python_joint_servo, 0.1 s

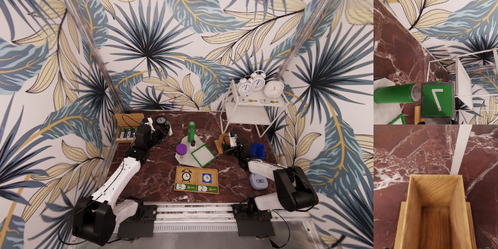R joints 11 83 29 21 0 0, 377 -235 81, 81 15 -57, 19 -98 0, 73. L joints -15 67 47 3 16 -65, 370 155 263, 81 -51 -30, 6 -44 90, 20. Camera -94 68 887, 62 -3 -79, -1 -100 3
right.servo_j([0.194, 1.454, 0.509, 0.362, 0.002, -0.002])
right.gripper.move(0.073)
left.servo_j([-0.266, 1.164, 0.823, 0.051, 0.273, -1.139])
left.gripper.move(0.020)

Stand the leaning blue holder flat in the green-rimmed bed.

right.servo_j([0.116, 1.117, 0.562, -0.076, -0.043, 0.042])
right.gripper.move(0.074)
left.servo_j([-0.069, 1.342, 0.939, -0.186, 0.443, -0.679])
left.gripper.move(0.006)
